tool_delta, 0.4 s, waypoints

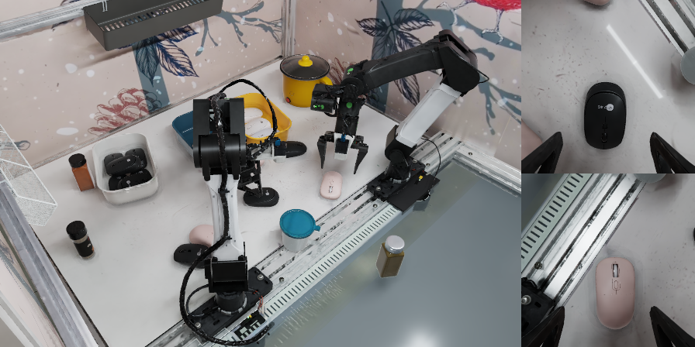R 209 781 870, -12 88 -46, -96 0 26, 86. L -15 786 816, 43 91 -1, 5 -3 -100, 86. Camera 859, 0 68 73, 100 1 0

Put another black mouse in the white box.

R483518533496501496501 L496488533504506508501
